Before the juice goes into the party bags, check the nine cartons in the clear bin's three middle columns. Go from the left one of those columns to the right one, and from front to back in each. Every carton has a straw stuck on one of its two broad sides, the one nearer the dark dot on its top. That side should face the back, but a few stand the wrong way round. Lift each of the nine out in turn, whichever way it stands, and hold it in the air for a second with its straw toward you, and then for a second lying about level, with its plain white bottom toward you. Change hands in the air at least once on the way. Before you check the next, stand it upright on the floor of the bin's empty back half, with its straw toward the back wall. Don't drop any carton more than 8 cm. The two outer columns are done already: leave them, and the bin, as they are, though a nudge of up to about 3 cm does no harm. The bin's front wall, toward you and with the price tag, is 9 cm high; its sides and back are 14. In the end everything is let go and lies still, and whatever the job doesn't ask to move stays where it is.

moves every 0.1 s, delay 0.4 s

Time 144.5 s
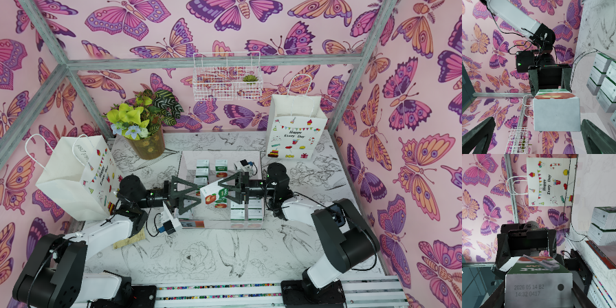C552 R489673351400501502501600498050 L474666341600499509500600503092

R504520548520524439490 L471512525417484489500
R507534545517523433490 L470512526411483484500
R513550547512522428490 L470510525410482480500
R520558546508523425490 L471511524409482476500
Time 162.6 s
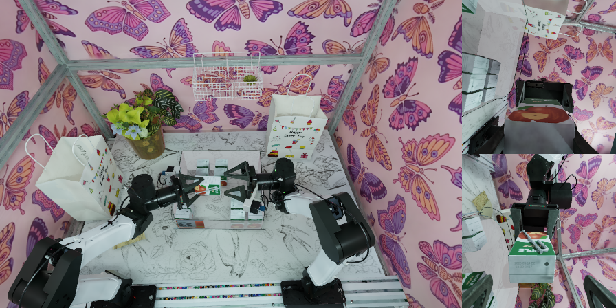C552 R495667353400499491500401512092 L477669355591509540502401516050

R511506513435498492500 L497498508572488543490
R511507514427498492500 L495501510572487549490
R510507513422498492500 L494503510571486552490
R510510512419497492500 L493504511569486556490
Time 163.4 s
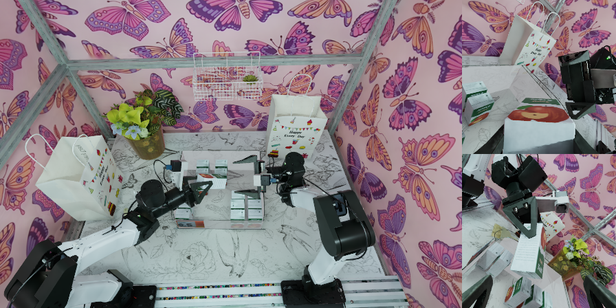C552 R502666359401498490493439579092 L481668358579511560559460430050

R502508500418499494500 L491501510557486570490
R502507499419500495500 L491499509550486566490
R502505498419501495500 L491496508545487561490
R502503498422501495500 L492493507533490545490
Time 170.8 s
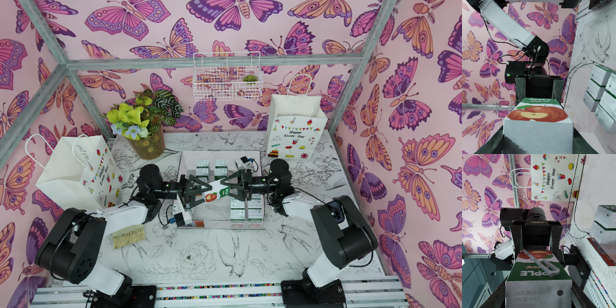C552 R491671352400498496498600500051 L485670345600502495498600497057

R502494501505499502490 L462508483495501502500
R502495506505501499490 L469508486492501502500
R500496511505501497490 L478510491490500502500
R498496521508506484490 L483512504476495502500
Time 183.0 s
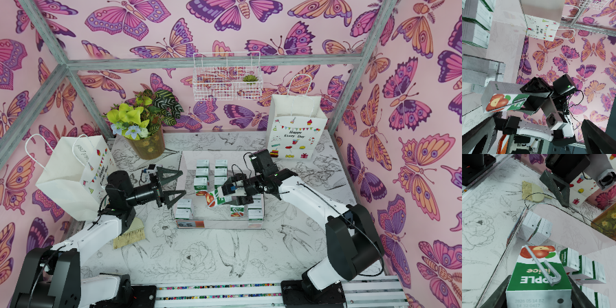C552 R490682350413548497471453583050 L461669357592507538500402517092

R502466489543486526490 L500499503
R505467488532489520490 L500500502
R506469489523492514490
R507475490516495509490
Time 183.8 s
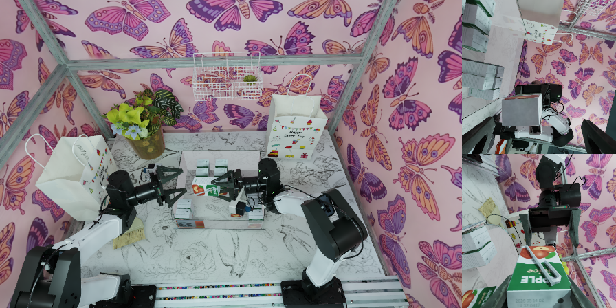C552 R484672352401504490494403523049 L461668358591506540499401517092

R504490496505499503490
R502492498504500502490
R501493498
R500495500
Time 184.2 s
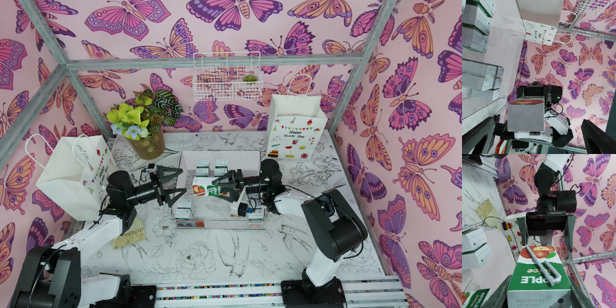C552 R485670350401501488496402518049 L461668358591506541499401517092

R500497500
hold
hold
hold
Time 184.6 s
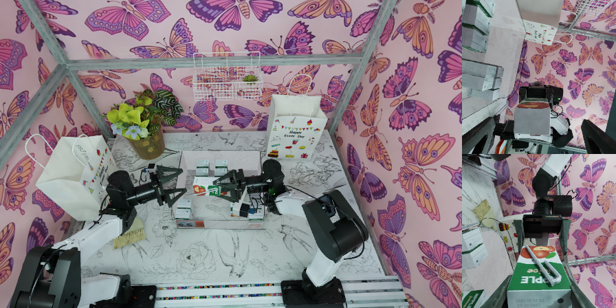C552 R485669350401500487498401514049 L461668358591506541499401517092

hold
hold
hold
hold
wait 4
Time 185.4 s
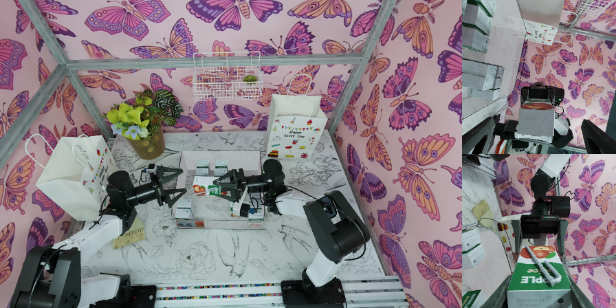C552 R485668349401500487498401514049 L461668358591506541499402518092

hold
L503500500500500500495
L507500499500500500495
L520500496500501500492
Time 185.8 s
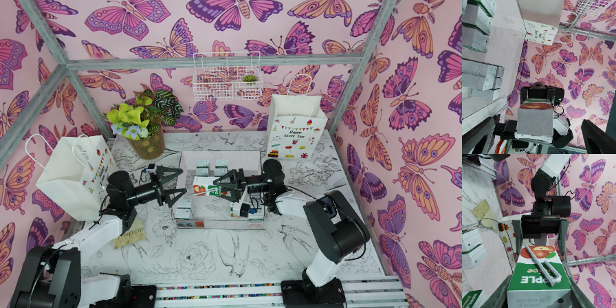C552 R485668349401500487498401514050 L461668358591506541499402518092

L531500494500501500492
L536499495500500499492
L535499497500498499492
L521497503501496499492
L510495506501495498492
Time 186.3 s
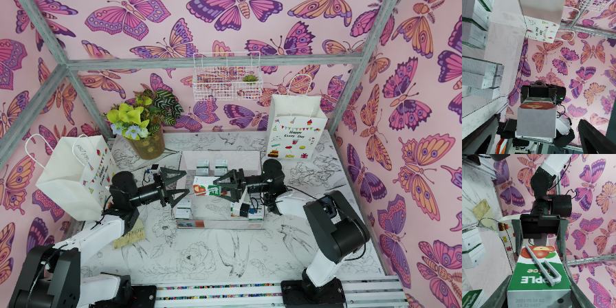C552 R485668350401500487498401514050 L465669357592507539500402518084

L501493508502495498492
L499493507502497498492
L498494505501498499492
L498495504501499499492
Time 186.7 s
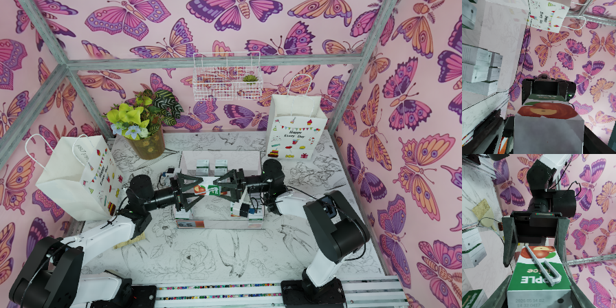C552 R485668350401500487498401514050 L477671353593508535502402519072

L499495504501499499492
L499495503501499499492
L499496502500499499492
L500497502499499499492
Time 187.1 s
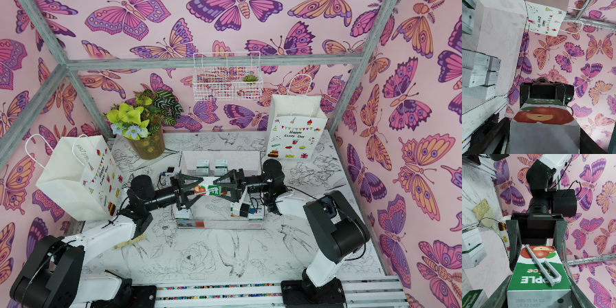C552 R485669350401500487498401515050 L477670354592507537501402518060

L500497502499499499492
L500497502500499500495
L499497502500499500506
L500497502
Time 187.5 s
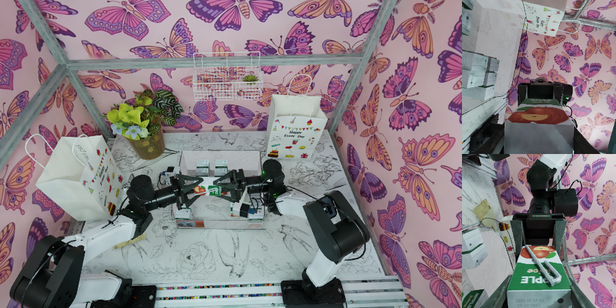C552 R485669350401500487498401515050 L477670355592507538500401517052

L500497502
L500498502
L499498502
L500498501
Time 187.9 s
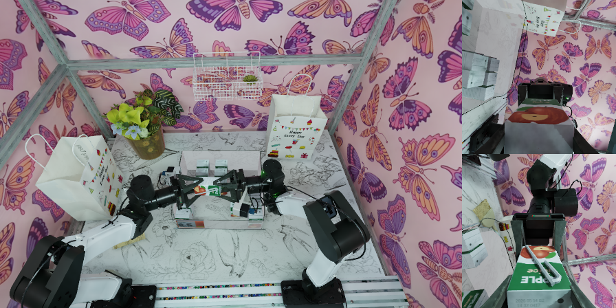C552 R485669350401500487498401515050 L477670355592507538500401517051

L500498501
hold
L499498502
hold
hold
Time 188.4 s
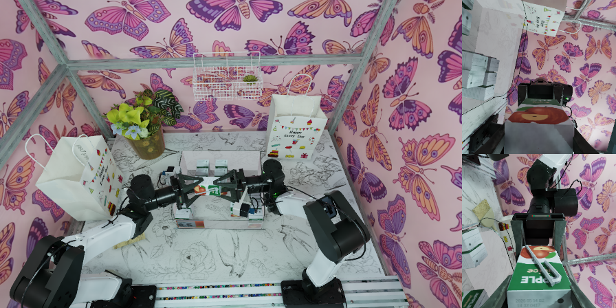C552 R485669350401500488498401515050 L477669355592507538500401517051

R501500500501499500540 L499499501500500499490
R501500500501499500540
R513502499499499499530 L500498499
R524506497495499498505 L501496497503502499490
R534509496494499498500 L502496496505503500490
R537513493492499497500 L502495496507502501490
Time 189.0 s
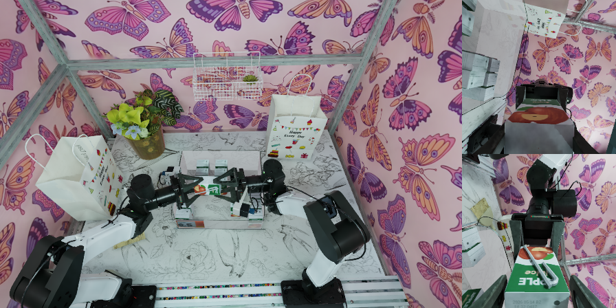C552 R485667350401499488499401512075 L476670356592508539500402520051

R526514494488497497500 L502495497520500507490
R516513497484497497500 L502496498532498513490
R509513504470497495500 L502495501550494523490
R508515511455498494500 L502495502563492531490
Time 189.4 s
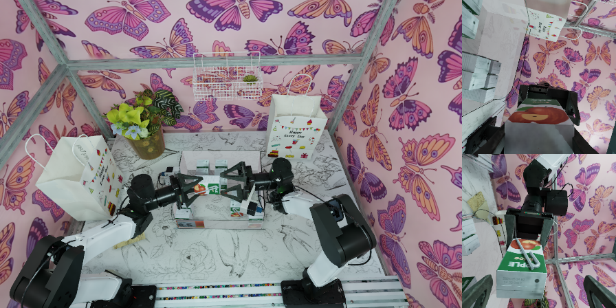C552 R493665351401498490501400506092 L476670356591508541500402521050

R508516517439499492500 L502496504571490539490
R507517521427500492500 L500499506574488545490
R507517522419500492500 L498501509574487550490
R507518523414500492500 L496502509573486554490
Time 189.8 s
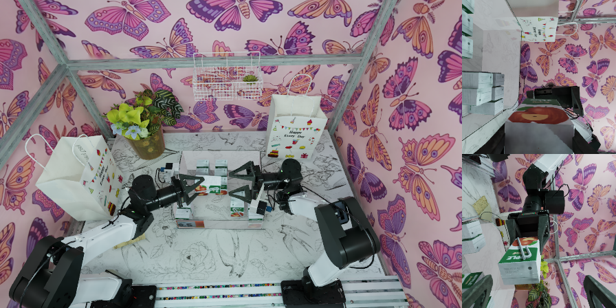C552 R498664351401498488500401514092 L477669357589508545513401492050

R507518522412500492500 L495501510571485558490
R507518519411500493500 L495501510569485561490
R505519514410500494500 L494500510566485565490
R503520510410501494500 L494499511564485567490
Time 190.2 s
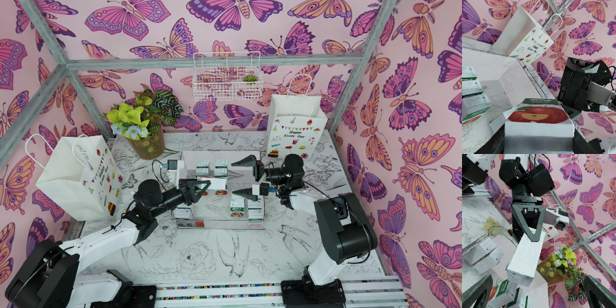C552 R500664357401498490495423563092 L480668357582509557550440438050

R501520507410501495500 L493498510561486570490
R501518506411502496500 L493497510558486572490
R501515506412503497500 L493495509551487569490
R501513505413504497500 L493493508545487565490
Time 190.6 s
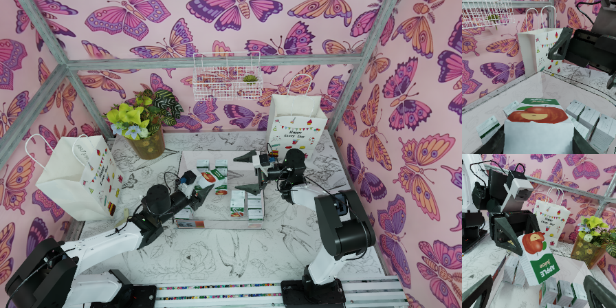C552 R502665362400497493493493599092 L481670359567512573567532433050

R501513504415504498500 L493491507534490548490
R501512502416505499500 L494492506524492534490
R501513502429504499500 L495493505514494520490
R501514501439504499500 L498491503509496510490
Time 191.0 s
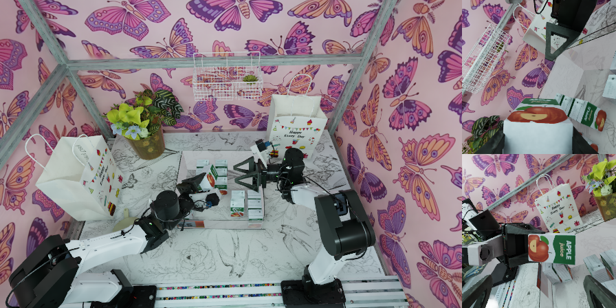C552 R502667362400497495494556583092 L481672360554514583533587464050

R501515501457503499500 L500490501506498504490
R501514500470502499500 L501491501505499501490
R501514500480502499500 L502492500504500500490
R501514499485501499500 L502491500503500500490
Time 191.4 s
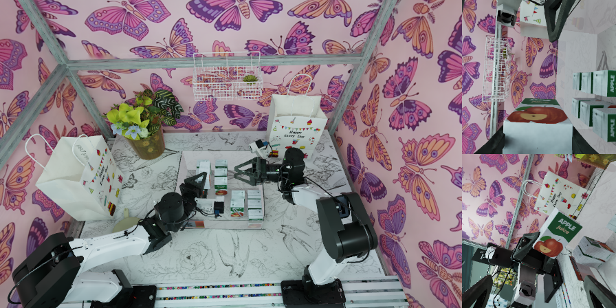C552 R502666363400497500497595531092 L479673362544514589501599484050

R501514499488501499500 L502492500503500499490
R501514499490501498500 L502492500503500498490
R500512499492501499500 L501494500
R500508500495501499500 L500497500
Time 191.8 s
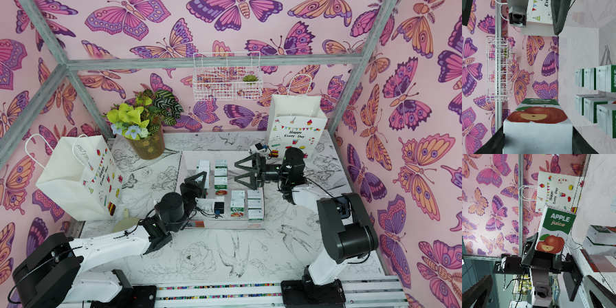C552 R502666363400497502497600510092 L478672362543513589497599486050

R500505500
R500502501
hold
L500502500
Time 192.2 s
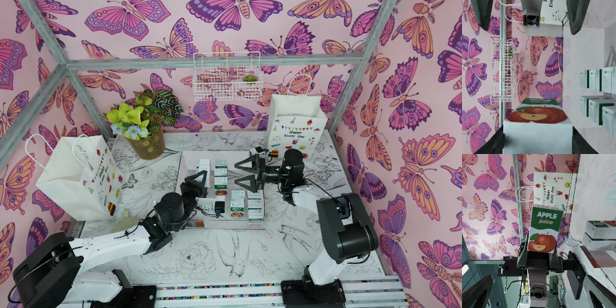C552 R503669362400498503498600500092 L479670362543510590499599489050

L500502500
L500502499
L501502496499507500490
L503502493500513500490
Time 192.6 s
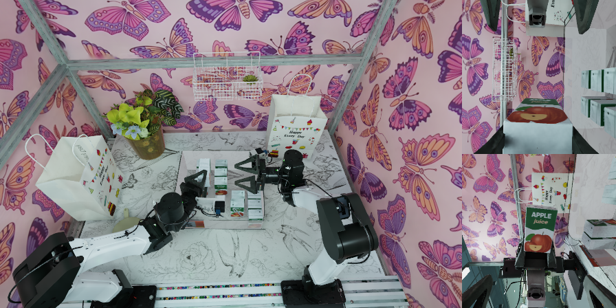C552 R503670362400499503499600499092 L479670362543510590499599490050

L505502485501527500490
L506502477502538500490
L509501468503547499490
L517499460504554498490
L521499453504559498490
L521502450504561498490
L518503453503555499490
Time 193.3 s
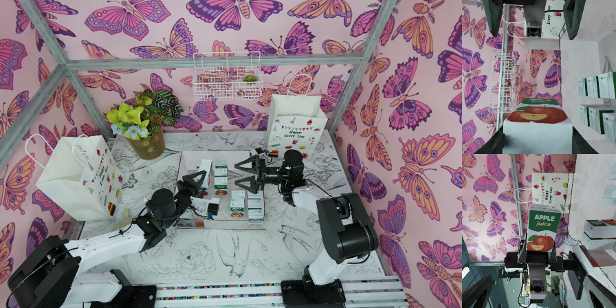C552 R503670362400499503499600500092 L478671362560510580497599489050

L514498457504548497490
L508493465505535497490
L503495474503524498490
L500499483501514500490
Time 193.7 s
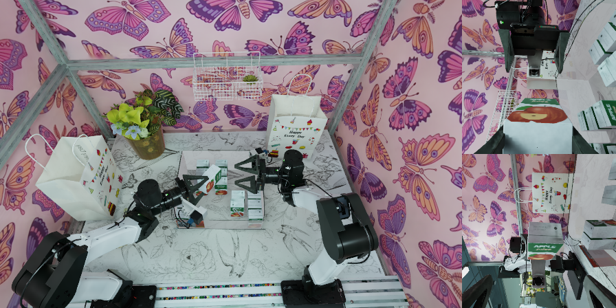C552 R503670362400499503499600500092 L482672355590507543497600492050

L499502490499508501490
L498505494497505502490
L498506497496503502490
L498506499496502502490
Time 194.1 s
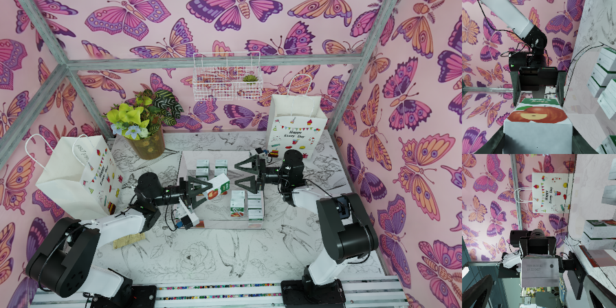C552 R503670362400499503499600500092 L485669347599501513499600499050

L499506500496501502490
L499506500496500501490
L500505500
L500504501
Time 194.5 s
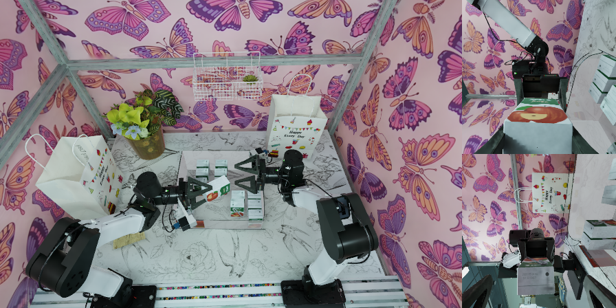C552 R503670362400499503499600500092 L485668345600501508499600500050

L500503500
hold
hold
hold
